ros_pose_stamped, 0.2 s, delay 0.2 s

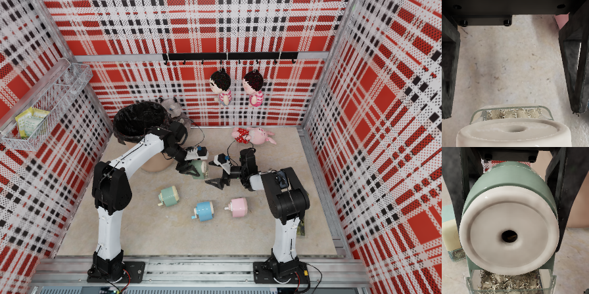R 364 -37 121, 12 98 -18, 99 -12 0, 94. L 370 13 142, -13 -63 -77, -99 14 5, 58. Camera -138 -101 900, 64 2 -77, 1 -100 -2
right_pose: {position: {x: 0.3638, y: -0.0373, z: 0.1214}, orientation: {x: -0.574, y: -0.509, z: -0.479, w: 0.427}}
right_gripper: {position: 0.0936}
left_pose: {position: {x: 0.3699, y: 0.0132, z: 0.1418}, orientation: {x: 0.621, y: -0.705, z: 0.207, w: 0.273}}
left_gripper: {position: 0.0577}

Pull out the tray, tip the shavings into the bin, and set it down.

right_pose: {position: {x: 0.3620, y: -0.0337, z: 0.1137}, orientation: {x: -0.586, y: -0.505, z: -0.469, w: 0.426}}
left_pose: {position: {x: 0.3699, y: 0.0133, z: 0.1417}, orientation: {x: 0.621, y: -0.705, z: 0.208, w: 0.272}}
left_gripper: {position: 0.0475}
